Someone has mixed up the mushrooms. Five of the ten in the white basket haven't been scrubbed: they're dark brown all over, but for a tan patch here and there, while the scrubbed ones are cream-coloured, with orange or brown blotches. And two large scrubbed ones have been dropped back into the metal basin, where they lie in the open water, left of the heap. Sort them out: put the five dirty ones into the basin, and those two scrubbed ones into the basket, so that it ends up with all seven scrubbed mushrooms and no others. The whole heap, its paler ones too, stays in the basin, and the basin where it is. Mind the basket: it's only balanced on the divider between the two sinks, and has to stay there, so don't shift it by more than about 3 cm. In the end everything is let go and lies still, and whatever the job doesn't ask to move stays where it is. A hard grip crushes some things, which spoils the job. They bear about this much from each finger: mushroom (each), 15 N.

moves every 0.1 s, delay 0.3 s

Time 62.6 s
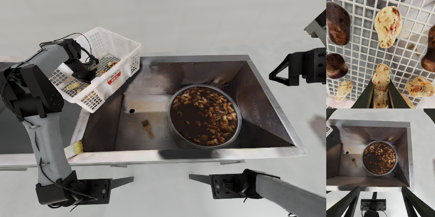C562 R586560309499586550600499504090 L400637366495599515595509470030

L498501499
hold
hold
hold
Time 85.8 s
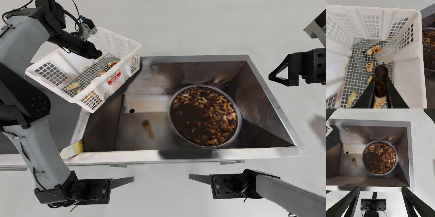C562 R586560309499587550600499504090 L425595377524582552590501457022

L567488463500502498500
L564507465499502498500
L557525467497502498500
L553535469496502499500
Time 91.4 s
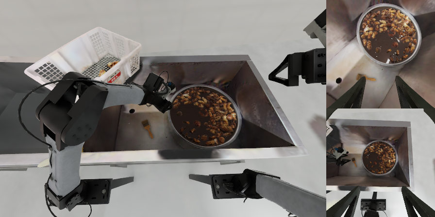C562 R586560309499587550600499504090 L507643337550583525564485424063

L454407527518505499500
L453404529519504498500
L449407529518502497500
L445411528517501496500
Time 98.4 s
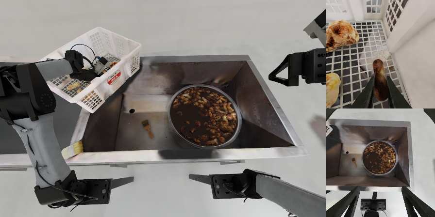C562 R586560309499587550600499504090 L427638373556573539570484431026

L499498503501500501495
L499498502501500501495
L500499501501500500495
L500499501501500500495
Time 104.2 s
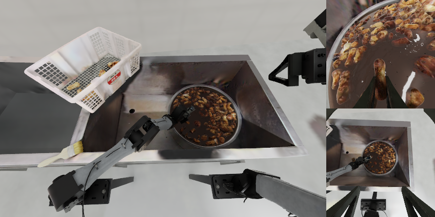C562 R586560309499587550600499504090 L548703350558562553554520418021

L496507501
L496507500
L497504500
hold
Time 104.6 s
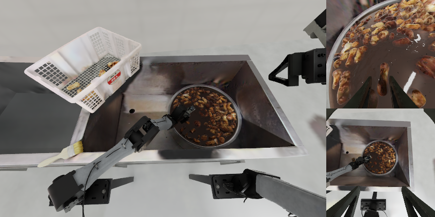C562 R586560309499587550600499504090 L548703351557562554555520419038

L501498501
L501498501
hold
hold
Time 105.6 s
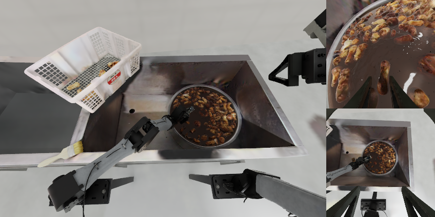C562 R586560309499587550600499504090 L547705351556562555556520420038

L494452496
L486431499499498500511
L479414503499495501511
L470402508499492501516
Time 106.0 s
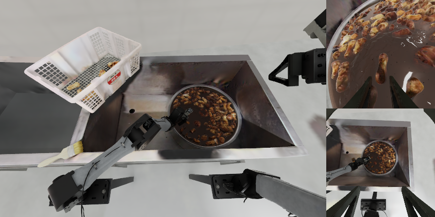C562 R586560309499587550600499504090 L543705347554565553555520419038

L460400512498488502511
L449407512497486504516
L444413509497485505511
L443416505499485505515
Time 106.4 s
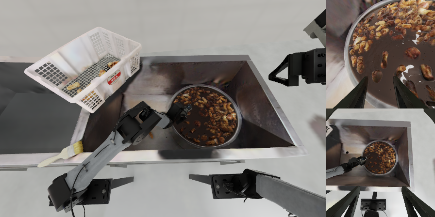C562 R586560309499587550600499504090 L535685343549571551557518420056

L444417503500485504511
L443416503501485504516
L441417503501485504511
L439418502502485503505
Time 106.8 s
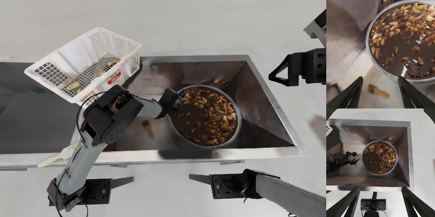C562 R586560309499587550600499504090 L518660344535578552566519428077

L438420501503485503500
L438422498503485504500
L438424497504486504500
L438424497505486504500
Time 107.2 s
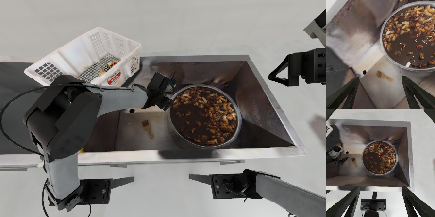C562 R586560309499587550600499504090 L500635344522581554575522437090

L437423499506485503500
L437421502506484501500
L437418504508483499500
L434420505508482496500
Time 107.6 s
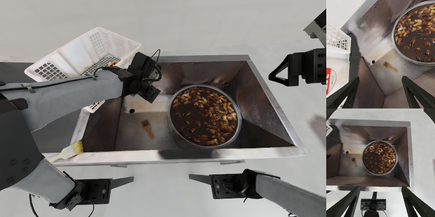C562 R586560309499587550600499504090 L481614341508584554581526448090

L432424503508481494500
L428431503507479491500
L428436501506479488500
L427442501506478485500
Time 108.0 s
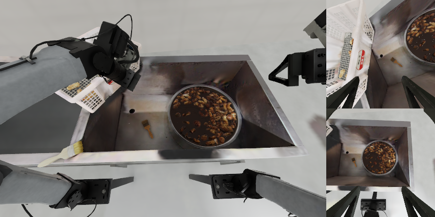C562 R586560309499587550600499504090 L460593341496583556589528464090

L428446501506478482500
L436453500506480481500
L445460501506482482500
L464476502504488485500
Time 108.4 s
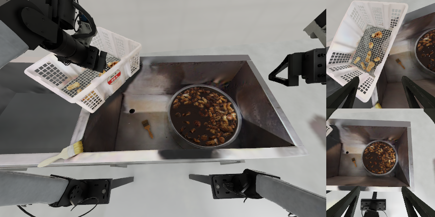C562 R586560309499587550600499504090 L433576343488583555597521490090

L476488503502492488500
L491495501501497492500
L498496500502499495500
L501496499502501497500
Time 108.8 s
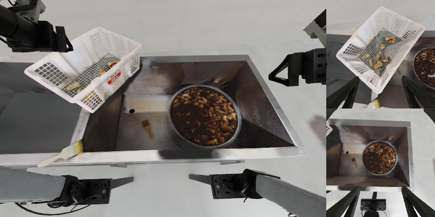C562 R586560309499587550600499504090 L414563343488581557599506512090

L500497499
L500497498
L499497498
L499497498
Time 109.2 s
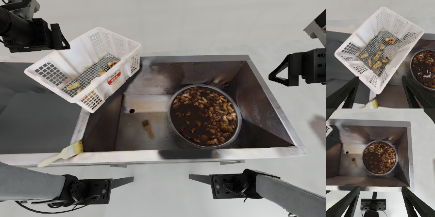C562 R586560309499587550600499504090 L412563344490582557599502514090

L499497498
L500498497
L500498497
L500498497
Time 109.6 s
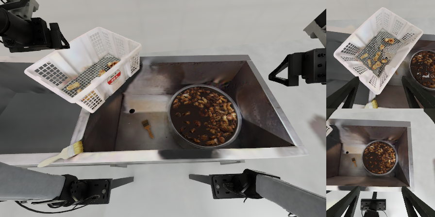C562 R586560309499587550600499504090 L412563344492581558599500514090

L500499497
hold
hold
hold
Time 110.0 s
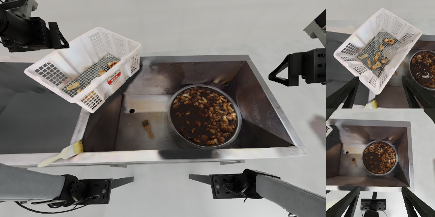C562 R586560309499587550600499504090 L412562343492581558599500514090

hold
hold
hold
hold
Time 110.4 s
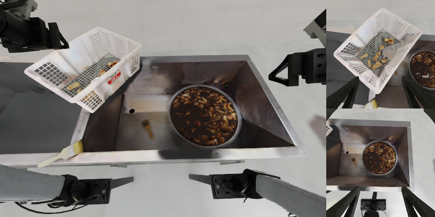C562 R586560309499587550600499504090 L412562343492581558599500514090

hold
hold
hold
hold
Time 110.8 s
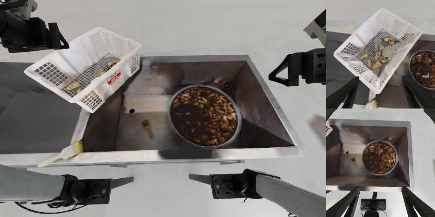C562 R586560309499587550600499504090 L412563343492581558599500514090

hold
hold
hold
hold
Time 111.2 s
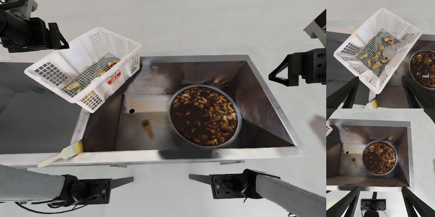C562 R586560309499587550600499504090 L412562343492581558599500514090

hold
hold
hold
hold
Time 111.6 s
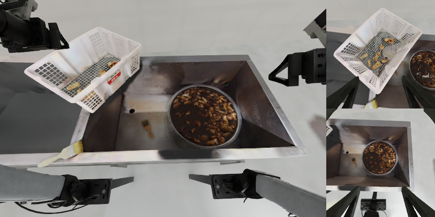C562 R586560309499587550600499504090 L412562343492581558599500514090

done
